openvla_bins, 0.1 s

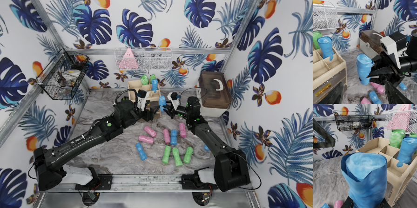R 35 5 761, -88 -29 38, 47 -67 57, 27. L -18 4 677, 67 -40 62, 74 41 -53, 67. Camera 886, 0 -62 -78

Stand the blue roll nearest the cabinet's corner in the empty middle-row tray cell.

128 128 129 128 128 128 0 137 124 135 128 129 127 184
